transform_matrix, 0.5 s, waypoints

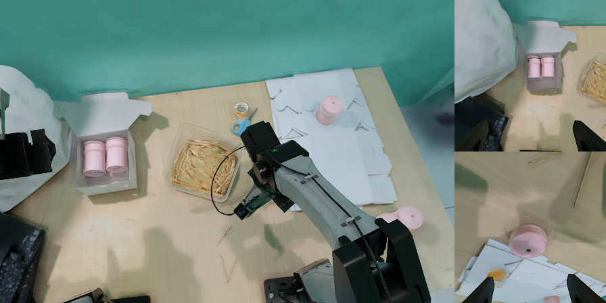R 241 -193 73, 13 -19 -97, 83 55 0, 77. L 279 278 323, 49 0 -87, 2 -100 1, 92. Camera 14 -44 849, 39 -5 -92, -12 -99 0
right matrix: -0.537 0.834 0.129 0.241 0.811 0.552 -0.193 -0.193 -0.232 0.001 -0.973 0.073; gripper: 0.077
left matrix: 0.873 0.020 0.487 0.279 0.023 -1.000 0.000 0.278 0.487 0.012 -0.873 0.323; gripper: 0.092

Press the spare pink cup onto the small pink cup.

right matrix: -0.549 0.827 0.123 0.241 0.803 0.562 -0.199 -0.197 -0.233 -0.011 -0.972 0.042; gripper: 0.078
left matrix: 0.873 0.020 0.488 0.279 0.023 -1.000 0.000 0.278 0.488 0.012 -0.873 0.324
